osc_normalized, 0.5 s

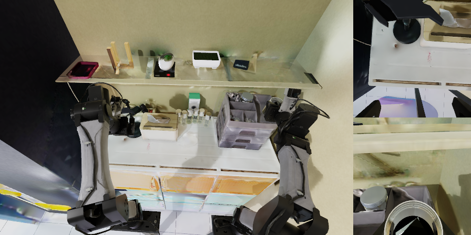R 409 -357 311, 98 -10 -17, -11 -99 -1, 49. L 273 286 254, 44 2 -90, 8 -100 2, 92. Camera -96 41 774, 66 3 -75, 5 -100 1

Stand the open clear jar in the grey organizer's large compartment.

[-0.002, 0.009, -0.066, -0.014, 0.010, 0.011, 0.17, 0.000, 0.000, 0.000, 0.000, 0.000, 0.000, -0.99]
